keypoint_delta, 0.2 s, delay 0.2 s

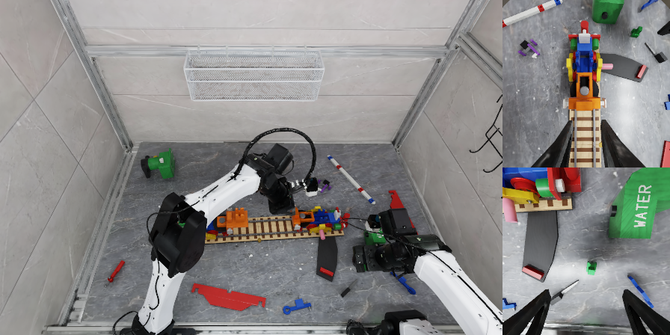R 351 801 316, -4 96 27, 100 3 4, 91. L 126 746 462, 52 86 3, 7 0 -100, 36. Camera 888, 1 77 64, 100 -1 0

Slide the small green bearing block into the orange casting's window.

R499511494507504509516499489 L500500500500500505500500496
